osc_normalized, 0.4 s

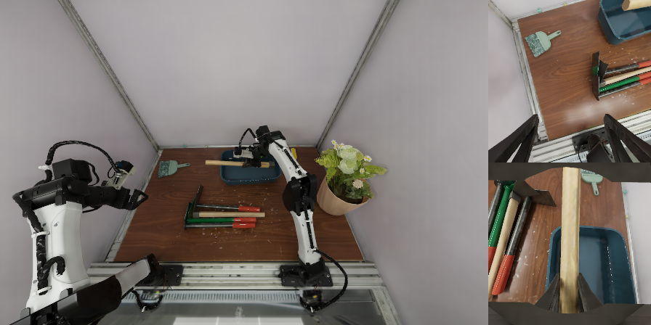R 463 -55 171, 7 64 -76, 99 7 14, 25. L 230 355 278, 50 -15 -85, -28 -96 0, 94. Camera -52 -63 798, 64 1 -77, 0 -100 -1

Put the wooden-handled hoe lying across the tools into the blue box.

[-0.001, 0.004, 0.002, 0.001, -0.004, 0.000, 1.00, 0.000, 0.000, 0.000, 0.000, 0.000, 0.000, -1.00]
